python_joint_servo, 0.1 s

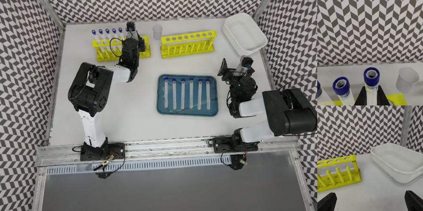R joints 3 91 10 76 10 5, 361 -319 139, 99 -13 -10, -14 -99 -7, 92. L joints -24 119 63 47 -21 -3, 540 134 146, 99 -5 -16, -5 -100 0, 15. Camera -46 52 836, 30 -2 -95, -6 -100 0
right.servo_j([0.048, 1.584, 0.173, 1.322, 0.182, 0.084])
right.gripper.move(0.092)
left.servo_j([-0.418, 2.074, 1.091, 0.828, -0.361, -0.058])
left.gripper.move(0.015)

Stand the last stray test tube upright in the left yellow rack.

left.servo_j([-0.414, 2.100, 1.083, 0.845, -0.358, -0.059])
left.gripper.move(0.000)
